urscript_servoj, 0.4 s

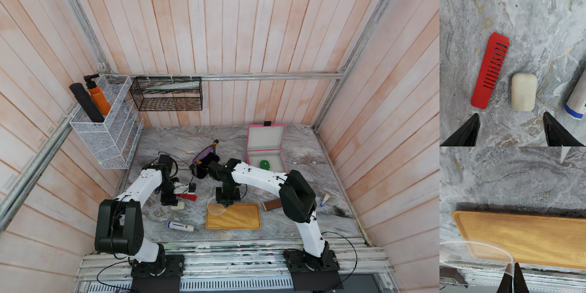R joints 52 122 97 -69 -12 52, 215 28 68, -21 9 -97, -2 -100 -9, 3. L joints -5 87 56 -55 8 82, 261 258 73, 4 -14 -99, -100 -5 -4, 69. Camera -115 59 895, 63 -1 -78, -3 -100 -1
servoj([0.9021, 2.1207, 1.6988, -1.1995, -0.2171, 0.9038]) # right
rq_move(246) # right
servoj([-0.0923, 1.5226, 0.9813, -0.9653, 0.1333, 1.4239]) # left
rq_move(64) # left

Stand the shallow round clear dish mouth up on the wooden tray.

servoj([0.9027, 2.1698, 1.6801, -1.2841, -0.2662, 0.9097]) # right
rq_move(255) # right
servoj([-0.0995, 1.5053, 0.9533, -0.9899, 0.0918, 1.4299]) # left
rq_move(67) # left
